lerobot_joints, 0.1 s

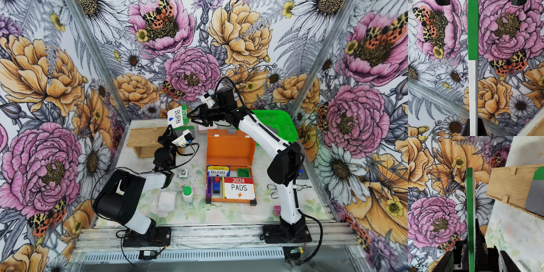R joints 32 123 124 -30 -42 52, 424 108 328, 18 92 -34, 23 -37 -90, 45. L joints -22 88 31 73 -24 75, 406 210 285, 97 3 25, 25 -37 -89, 4. Camera -155 65 881, 65 -2 -76, -2 -100 0
{"right_j1.pos": 32.3, "right_j2.pos": 122.6, "right_j3.pos": 124.1, "right_j4.pos": -29.8, "right_j5.pos": -42.4, "right_j6.pos": 52.3, "right_grip.pos": 47, "left_j1.pos": -22.2, "left_j2.pos": 87.8, "left_j3.pos": 30.7, "left_j4.pos": 73.2, "left_j5.pos": -23.7, "left_j6.pos": 74.7, "left_grip.pos": 5}

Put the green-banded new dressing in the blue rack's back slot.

{"right_j1.pos": 33.3, "right_j2.pos": 123.8, "right_j3.pos": 125.6, "right_j4.pos": -30.2, "right_j5.pos": -42.3, "right_j6.pos": 52.4, "right_grip.pos": 48, "left_j1.pos": -22.2, "left_j2.pos": 87.8, "left_j3.pos": 30.7, "left_j4.pos": 73.2, "left_j5.pos": -23.7, "left_j6.pos": 74.7, "left_grip.pos": 0}
